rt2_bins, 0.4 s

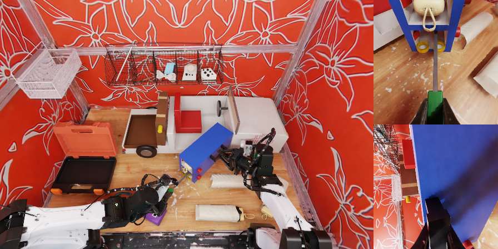R 303 -190 179, 62 73 -29, -20 -20 -96, 21. L 167 27 110, 58 -55 -60, -70 -72 -1, 18. Camera -127 -54 874, 65 1 -76, 0 -100 -1

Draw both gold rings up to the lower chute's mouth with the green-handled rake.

0 128 128 128 128 128 128 255 130 128 131 127 127 129 255
